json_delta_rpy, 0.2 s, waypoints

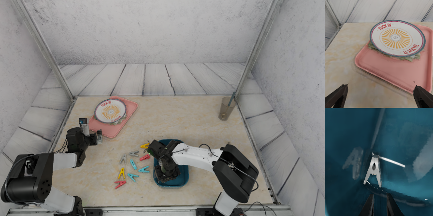R 150 -68 44, -8 12 -99, 31 -94 -14, 21. L 390 326 89, 89 5 -45, 4 -100 -2, 93. Camera -153 -57 875, 67 0 -74, -1 -100 0

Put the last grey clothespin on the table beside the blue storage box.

{"right": {"position": {"x": 6.8, "y": 2.4, "z": 1.8}, "rotation": {"roll": 1.0, "pitch": -0.7, "yaw": -1.0}}, "left": {"position": {"x": 0.2, "y": -0.1, "z": 0.4}, "rotation": {"roll": 0.0, "pitch": -0.1, "yaw": 0.0}}}
